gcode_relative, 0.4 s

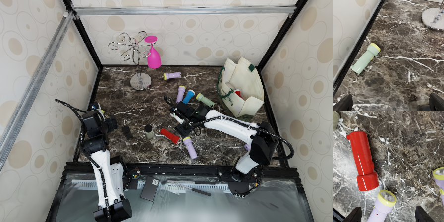R 205 -22 124, 21 19 -96, 73 -69 3, 66. L 206 377 201, 72 23 -65, 30 -95 0, 91. Camera -178 44 985, 49 3 -87, 3 -100 -2

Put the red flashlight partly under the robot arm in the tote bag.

T1 G91 G1 X-12.2 Y22.7 Z-17.5 A0.0 B0.9 C4.5 S70.2
T2 G91 G1 X0.0 Y0.0 Z0.0 A0.0 B0.0 C0.0 S92.2
